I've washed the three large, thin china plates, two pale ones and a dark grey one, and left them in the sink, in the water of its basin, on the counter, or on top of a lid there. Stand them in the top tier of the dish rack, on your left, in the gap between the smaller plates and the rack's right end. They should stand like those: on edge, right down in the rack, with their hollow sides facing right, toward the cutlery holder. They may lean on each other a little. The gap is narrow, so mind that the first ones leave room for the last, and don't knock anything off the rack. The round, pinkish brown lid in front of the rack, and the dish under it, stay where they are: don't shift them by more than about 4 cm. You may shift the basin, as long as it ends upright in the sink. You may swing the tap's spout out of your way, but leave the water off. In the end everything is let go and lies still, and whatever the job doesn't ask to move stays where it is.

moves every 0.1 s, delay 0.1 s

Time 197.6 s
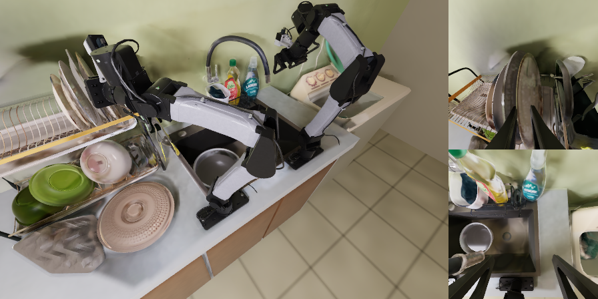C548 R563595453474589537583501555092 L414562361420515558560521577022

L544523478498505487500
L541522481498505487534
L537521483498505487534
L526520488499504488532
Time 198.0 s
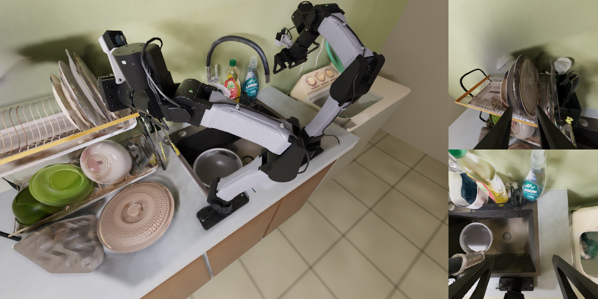C548 R563595453474589537583501555092 L428557351418510557558524578047

L517515492499503490515
L509516498500504490508
L504518502500504489500
L500520503500504488500
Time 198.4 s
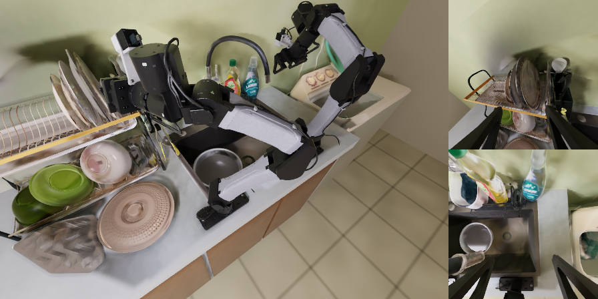C548 R563595453474589537583501555092 L435554348418508556556527578070

L498521503499503488500
L498521503499503488500
L498521502500503488500
L497521502500502488500
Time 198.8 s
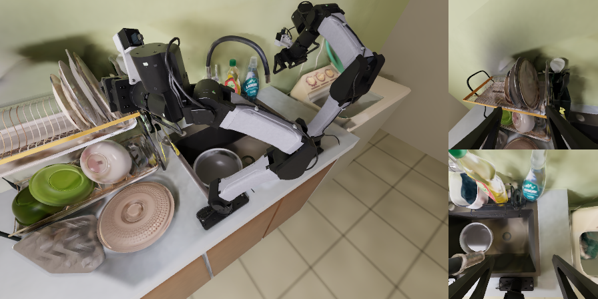C548 R563595453474589537583501555092 L436554348419508558558527577070

L497520501500501489500
L499516501500501491500
L501510500500501494500
L502504500
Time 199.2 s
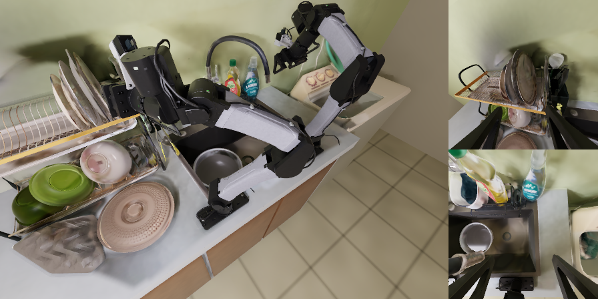C548 R563595453474589537583501555092 L435559348421515559561521576070

hold
hold
hold
hold
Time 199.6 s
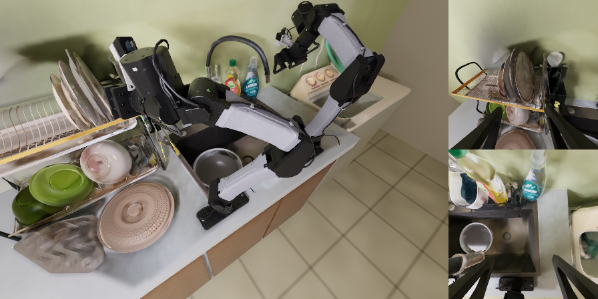C548 R563595453474589537583501555092 L435560348421517559562520576070

hold
hold
hold
hold
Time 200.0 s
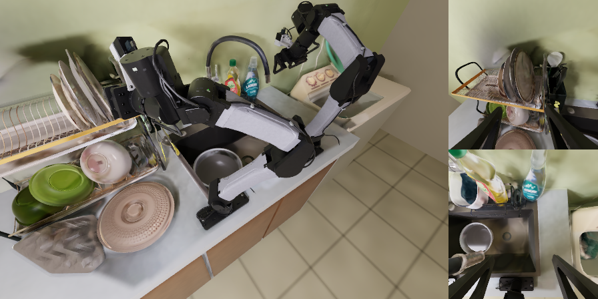C548 R563595453474589537583501555092 L435560348421517559562520576070

hold
hold
hold
hold
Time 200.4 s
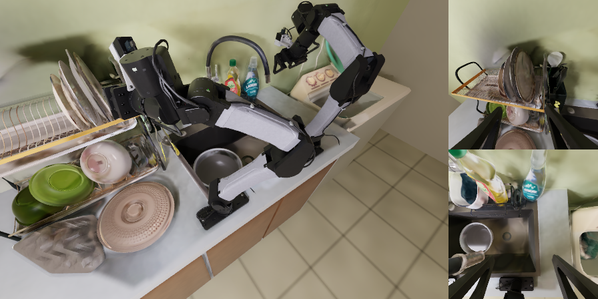C548 R563595453474589537583501555092 L435560348421517559562520576070

hold
hold
hold
hold
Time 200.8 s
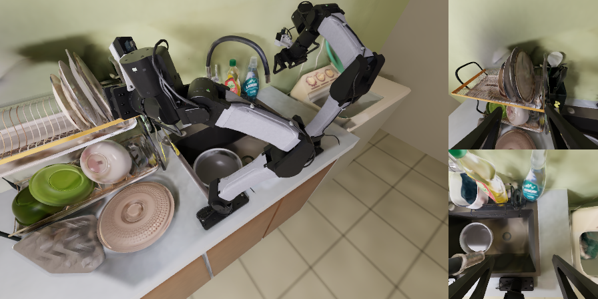C548 R563595453474589537583501555092 L435560348421517559562520576070

done
